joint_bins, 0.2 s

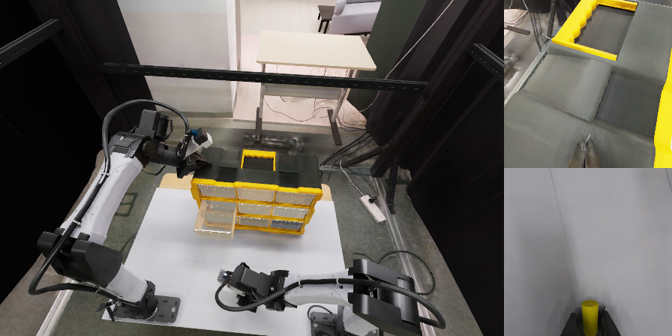R joints 78 91 39 -10 1 2, 69 20 15, 10 46 -88, 97 -23 -1, 17. L joints -7 91 101 -65 46 48, 351 148 327, 32 -75 -57, -93 -36 -4, 0. Camera -86 -14 859, 63 4 -77, 9 -100 2

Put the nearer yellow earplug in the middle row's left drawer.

128 128 128 128 128 129 30 129 128 127 129 131 129 0
